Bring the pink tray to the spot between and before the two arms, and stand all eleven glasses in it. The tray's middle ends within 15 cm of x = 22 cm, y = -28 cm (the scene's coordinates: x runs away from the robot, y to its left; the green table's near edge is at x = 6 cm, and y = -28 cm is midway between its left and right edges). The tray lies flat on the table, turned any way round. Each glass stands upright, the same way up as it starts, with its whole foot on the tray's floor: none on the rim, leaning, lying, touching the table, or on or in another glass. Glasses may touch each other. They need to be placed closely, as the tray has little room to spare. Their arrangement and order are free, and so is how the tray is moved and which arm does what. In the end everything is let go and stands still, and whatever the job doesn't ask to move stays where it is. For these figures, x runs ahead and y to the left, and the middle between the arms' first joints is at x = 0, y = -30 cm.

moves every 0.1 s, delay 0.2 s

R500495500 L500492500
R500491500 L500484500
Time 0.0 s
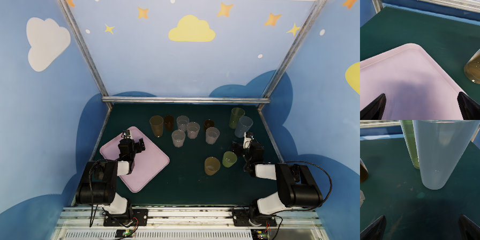C550 R601703373506547588600504491097 L435703378493548587599490513098

R499478499 L512478495
R499464501 L524472493502501500500
R496458500501494500500 L548472486496507500500
R494464497498488499500 L562476479488511501500
R490479490492478498500 L572478479482514503500
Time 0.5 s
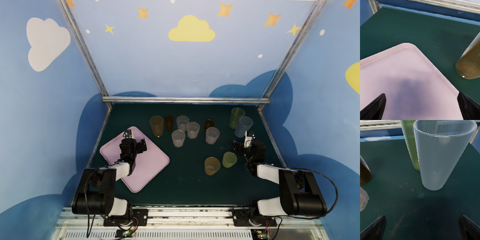C550 R601695373505546589600504492097 L443698375498550587599490508098

R485488485489471497500 L576480481478515504500
R478494481488465496500 L574487492475515507500
R473495478489462495500 L572492501474515510500
R470496476490460494500 L565497515474514512500
R470495474490460494500 L561496522475515513500
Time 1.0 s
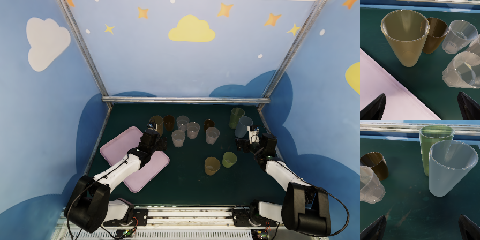C550 R599688371485553583599502516097 L477686373519563575598492483098

R473498476491465495500 L549500521479514512500
R477503477492471497500 L539504516482514511500
R483506480493480499500 L520515502485511510500
R489505485495488500500 L509520496488509508500
R493502491497493501500 L500517492491506506500
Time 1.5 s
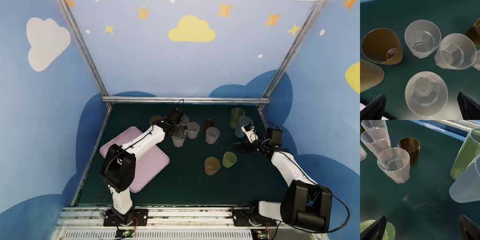C550 R591686366459563566584498554097 L503684386522582553594497465098

R495499495499495502500 L499508494495504504500
R496498497499497502500 L500500498498502502500
R497498498499497502500 L501496500
R497498498 L500496501
R498499499 L500496501
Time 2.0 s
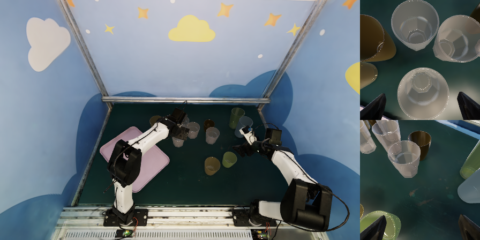C550 R590686364455564562581499559097 L503689383521586546592499462098

L500498500
hold
hold
hold
hold
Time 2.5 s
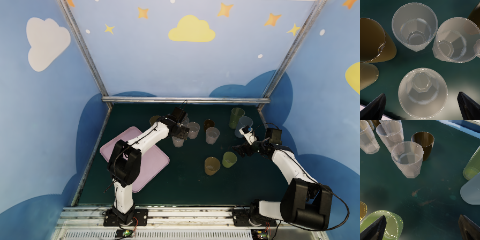C550 R589686363454564561580501560097 L503688383520586546592499461098

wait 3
L502508502
L503515502501500501500
L504520502
L503518501
L500518500
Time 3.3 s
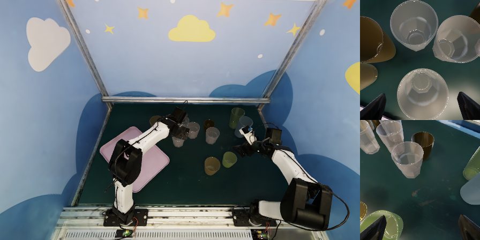C550 R589686363454564561580501560097 L504691384520586546592499460098

L499516501
L498516501
L498516501
L498515501
L498515500
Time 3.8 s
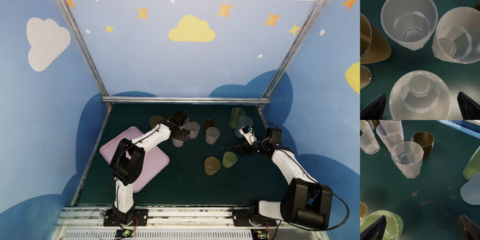C550 R589686363454564561580501560097 L505695384521587546592499460098

L497515500
L497512500
L497510500
L497508500
L497507499
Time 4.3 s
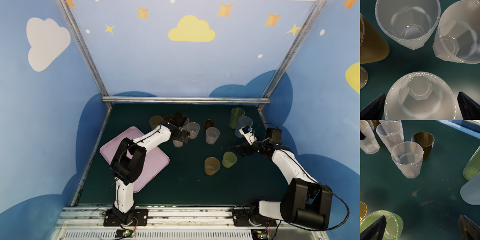C550 R589686363454564561580501560097 L505698384521586546592499460098

L497508499
L497508499
L497506499
L498503500
hold
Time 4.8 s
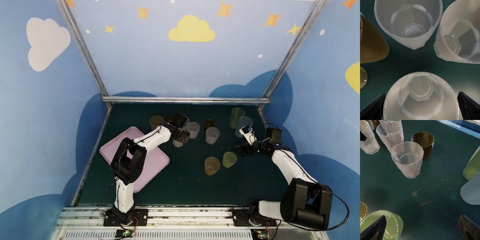C550 R589686363454564561580500560097 L504699384520586546592500460098

hold
hold
hold
hold
L500500499500500500473
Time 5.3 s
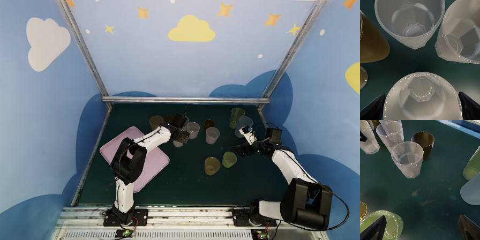C550 R589686363454564561580500560097 L504699384520586547592501460098

L500500499500500500473
L500500499500500500485
L500500499500500500489
L500500499500500500489
L500500499500500500489
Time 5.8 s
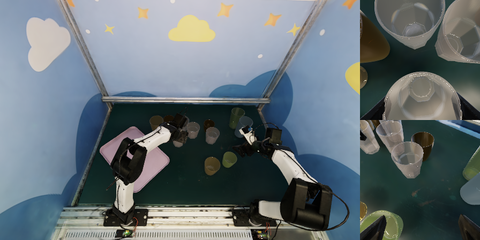C550 R589686363454564561580500560097 L504700384519586547592501461082

L500492499
L500485499
L494472495
L488459491
L469452480
L454447471502501498490
L434453469503501497490
L423467469502501498490
L420480483
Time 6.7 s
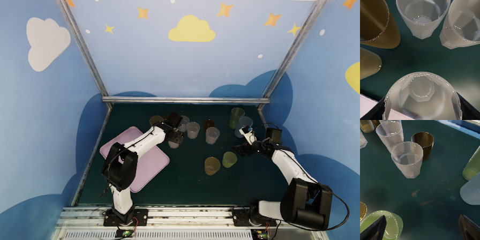C550 R589686363454564561580500560097 L491689376518587546592501462082

L421486495500504500490
L428486513501506499490
L433485523502508499490
L450488525503510499490
L464492529504510498490
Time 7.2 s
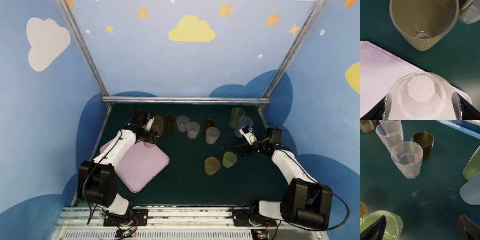C550 R589686363454564561580500560097 L454686375514588545595501469082

L484499520503510498490
L496502514503509498490
L503495511505507498490
L504489511506505497490
L504489509505504497490
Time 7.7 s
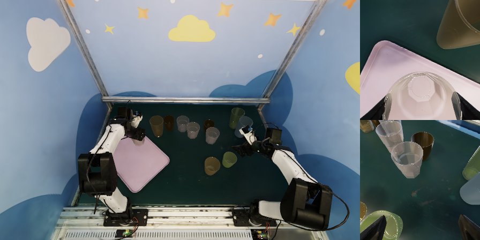C550 R589686363454564561580500560097 L444690381516589543593501463082

L503490508505503497490
L503490508504503498490
L502490507504502498490
L501491506504502498490
L501491506503501499490
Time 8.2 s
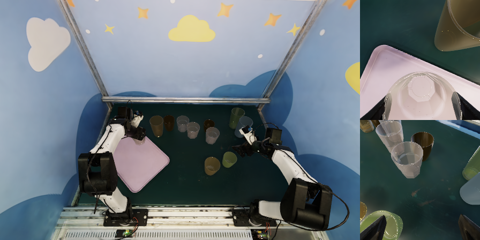C550 R589686363454564561580500560097 L445689382518588544592500461082

L500492506503500499490
L501494504
L501498501
hold
hold
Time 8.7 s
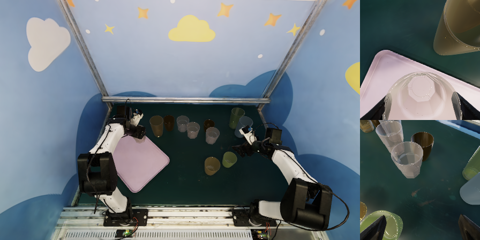C550 R589686363454564561580500560097 L445687384520586546592500460082

L500509499
L500516499
L499522498
L500525496
L499523497
L499520498
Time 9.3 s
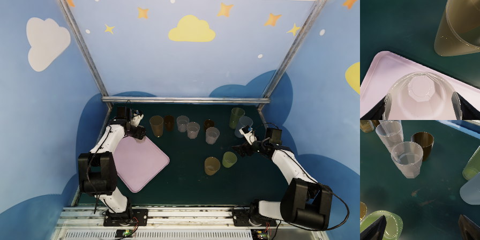C550 R589686363454564561580500560097 L445690384520586547592501460082

L499519498
L499519497
L499520497
L499520496497500500490
L499517496497500500490
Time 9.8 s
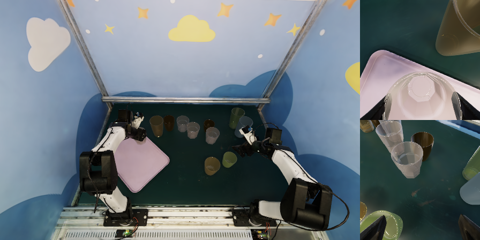C550 R589686363454564561580500560097 L445694384520585548592501460082

L499513495497500500490
L500511495
L499511494
L499511494497500500490
L500511494497500500490
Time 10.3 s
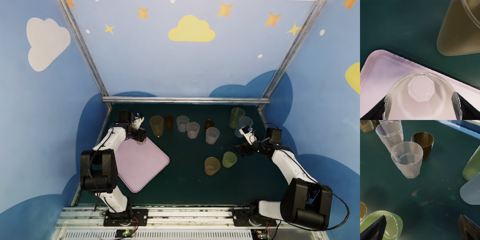C550 R589686363454564561580500560097 L445695385520585548592501460082

L500510495
L500507497
L500503498
hold
hold
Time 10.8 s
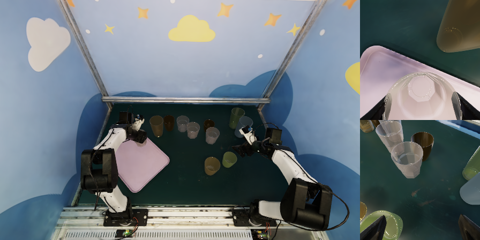C550 R589686363454564561580500560097 L445698383520587546592500460082

hold
hold
L500499500500500501514
L500499500500500501512
L500499500500500500509
hold
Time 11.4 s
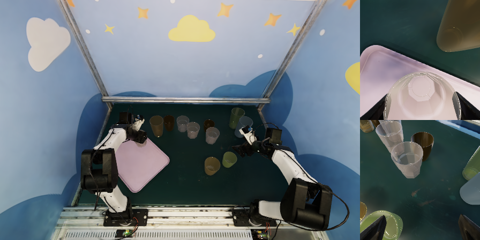C550 R589686363454564561580500560097 L445698383520587546592500460093

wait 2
L500492499
L500484499
L501464499
L502445499501501501500
L515440493501504501500
L527444483500506500500
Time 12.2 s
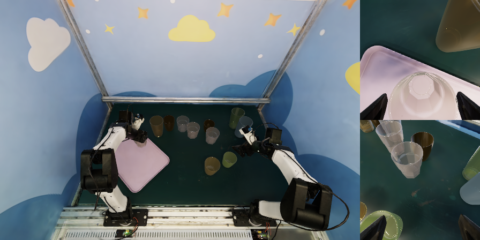C550 R589686363454564561580500560097 L445692385520587546592500460093

L550463469498508500500
L567478461496509500500
L576491458496509500505
L576501457496507500505
L572508458496505501500
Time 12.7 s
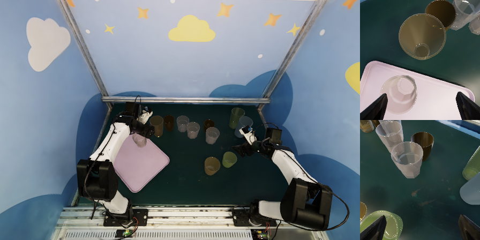C550 R589686363454564561580500560097 L467676377527585545584502446095

L571509461497504501500
L571506465499503500500
L571504468501503499500
L572505471501502499500
L574508474501502500500
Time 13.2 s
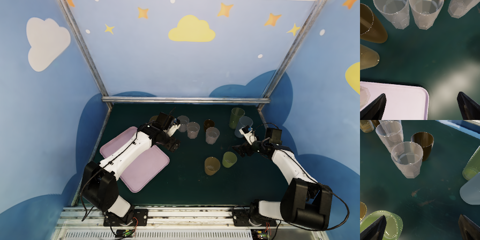C550 R589686363454564561580500560097 L500679358534587536573500432097

L577506476501502500500
L578502478502502498500
L575499478503502498500
L572500479503502498500
L558505484502501499500
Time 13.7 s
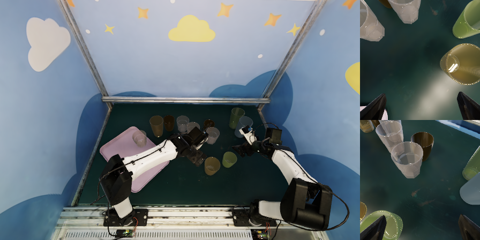C550 R589686363454564561580500560097 L533683343538588530563500422097

L545509488501501499500
L524514495
L512514502502498500500
L505508505502497499500
L503506504502497500500
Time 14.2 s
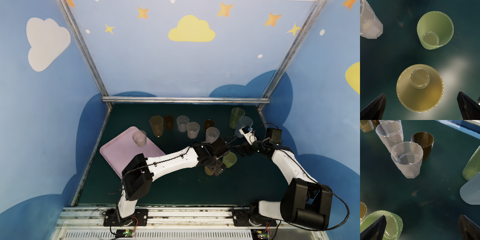C550 R589686363454564561580500560097 L550687336540587527557499418097

L500507503501497501500
L500506502501497501500
L499507502501497501500
L499507502501497502500
L498507501501498502500
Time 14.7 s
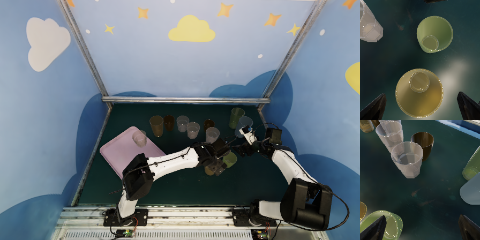C550 R589686363454564561580500560097 L551687336542586529558499418097

L499504501
hold
hold
hold
hold
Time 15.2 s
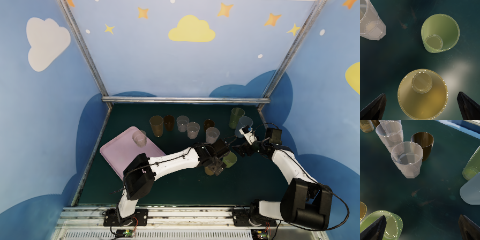C550 R589686363454564561580500560097 L550689337540587531560501420097

L501509499
L501516498
L501520498
L502518499
L503512500500500498500
L503508501
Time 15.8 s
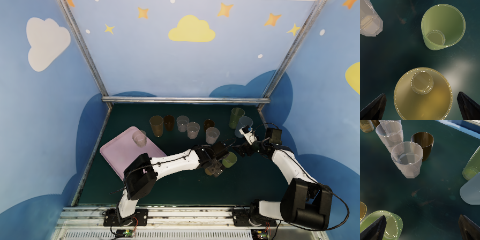C550 R589686363454564561580500560097 L550695337538587530560501420097

L503507501
L503506500
L503507500
L502508500
L502506499
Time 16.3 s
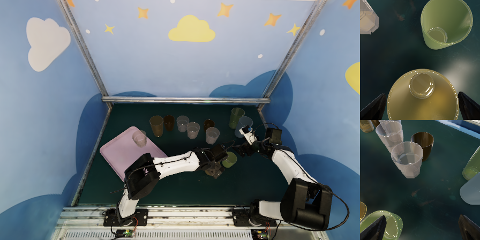C550 R589686363454564561580500560097 L550698337540587530560501420097

L501503499
hold
hold
hold
hold
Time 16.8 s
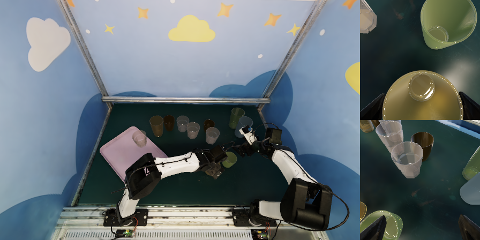C550 R589686363454564561580500560097 L551700337540586531560501420097

L500499499499501500473
L501499499499501500473
L501499499499501500486
L500499499499501500490
L501499499499501500490
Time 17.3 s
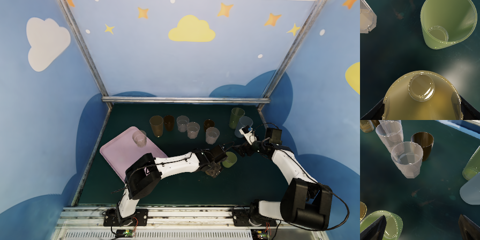C550 R589686363454564561580500560097 L550700337540587531560501420081

L501499499499500500490
R497500496 L500492499
R494500492 L500485499
R487499482 L494471500
R479500472 L489459501
R473501464 L468456502501496498490
R473503462 L448454501502492497490
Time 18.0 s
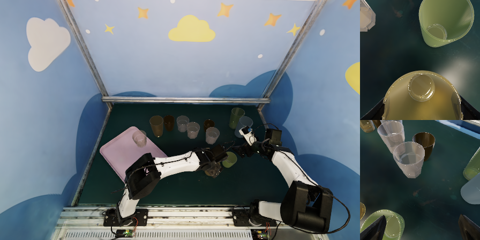C550 R587685361454564562580499560097 L550698336538588528559500420081

R480511469498503501500 L427460503503487497490
R485518475496503501500 L415472504503485498490
R493522485496504501500 L412484503502483499494
R497518493498503501500 L411491503502483500495
R501510499500503501494 L413491504502483499495
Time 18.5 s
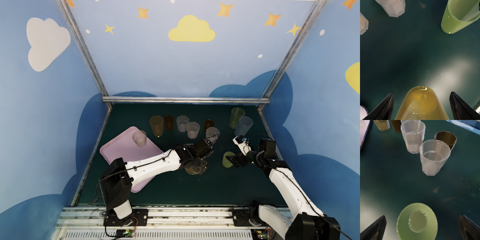C550 R577687349453563561579499562097 L527687335536588532567499426076

R500503501501502500494 L413491503503484499505
R500501502 L413491502503485500500
L414494499502486501500
L415496497501488502500
R500502500 L415498495500489502500
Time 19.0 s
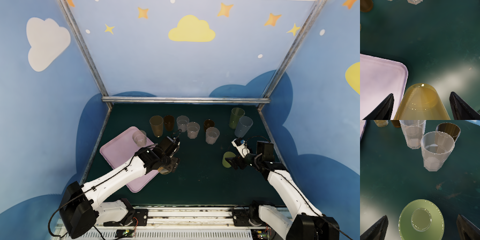C550 R577690348454564561580501560092 L487684338528586542585498448076

R500502499 L416499493499491502500
R500502498 L418500491499492502500
L424501490499495502500
L430502490499497502500
L447506492499501502500
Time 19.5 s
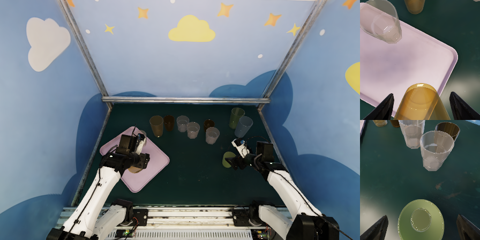C550 R577691348454564561580501559092 L448682339514586548596499473076

L461509494500503501500
L481512498501506501500
L493514499502505500500
L500510501502505500500
L501503503503504500500
